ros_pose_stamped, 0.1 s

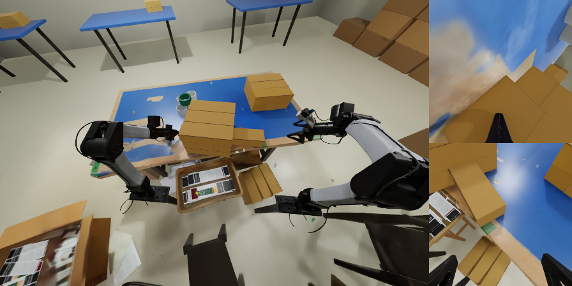R 344 -368 192, 42 63 -66, 84 -54 2, 95. L 405 313 42, 53 -56 -64, 74 -6 67, 0. Camera -84 3 717, 52 7 -85, 8 -100 -3
right_pose: {position: {x: 0.3442, y: -0.3684, z: 0.1917}, orientation: {x: -0.797, y: -0.440, z: -0.368, w: 0.189}}
right_gripper: {position: 0.0945}
left_pose: {position: {x: 0.4046, y: 0.3128, z: 0.0416}, orientation: {x: 0.726, y: 0.540, z: 0.049, w: 0.423}}
left_gripper: {position: 0.0000}

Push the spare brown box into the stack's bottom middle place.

right_pose: {position: {x: 0.3475, y: -0.3466, z: 0.1755}, orientation: {x: -0.733, y: -0.504, z: -0.397, w: 0.226}}
right_gripper: {position: 0.0946}
left_pose: {position: {x: 0.4058, y: 0.2716, z: 0.0426}, orientation: {x: 0.715, y: 0.550, z: 0.047, w: 0.428}}
